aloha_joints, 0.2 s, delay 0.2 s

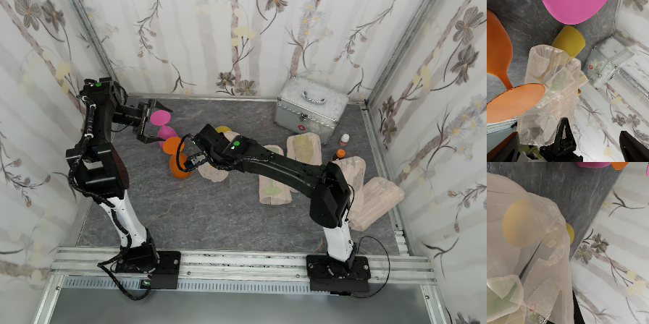R joints 60 114 104 -42 33 -73, 334 91 209, 72 16 -68, 56 46 69, 4. L joints 14 110 106 -81 55 -46, 389 270 238, 23 -78 -59, 76 -23 60, 94. Camera -190 9 951, 53 0 -85, 2 -100 1
[0.252, 1.924, 1.842, -1.414, 0.959, -0.801, 1.00, 1.045, 1.989, 1.822, -0.734, 0.577, -1.268, 0.04]

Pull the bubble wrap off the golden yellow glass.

[0.171, 1.865, 1.913, -1.410, 0.734, -0.589, 1.00, 1.136, 1.830, 1.385, -0.253, 0.757, -1.296, 0.00]
